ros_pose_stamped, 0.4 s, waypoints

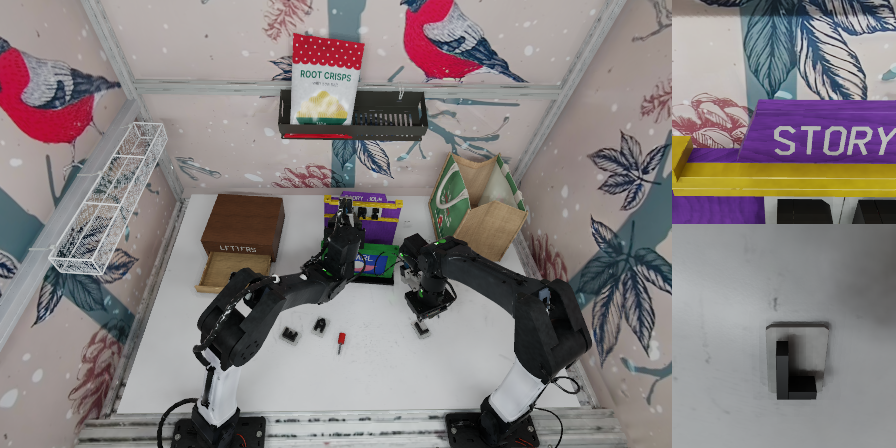R 246 -182 82, -13 -5 -99, 37 -93 0, 22. L 477 15 207, 99 -9 -14, -9 -100 2, 40. Camera -128 72 919, 63 -3 -78, -2 -100 2
right_pose: {position: {x: 0.2457, y: -0.1824, z: 0.0819}, orientation: {x: 0.980, y: 0.188, z: -0.068, w: 0.013}}
right_gripper: {position: 0.0219}
left_pose: {position: {x: 0.4771, y: 0.0155, z: 0.2067}, orientation: {x: 0.755, y: -0.027, z: 0.654, w: 0.034}}
left_gripper: {position: 0.0398}

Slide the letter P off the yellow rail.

right_pose: {position: {x: 0.2454, y: -0.1823, z: 0.0819}, orientation: {x: 0.980, y: 0.189, z: -0.068, w: 0.013}}
right_gripper: {position: 0.0229}
left_pose: {position: {x: 0.4914, y: 0.0114, z: 0.1976}, orientation: {x: 0.760, y: -0.034, z: 0.648, w: 0.032}}
left_gripper: {position: 0.0397}
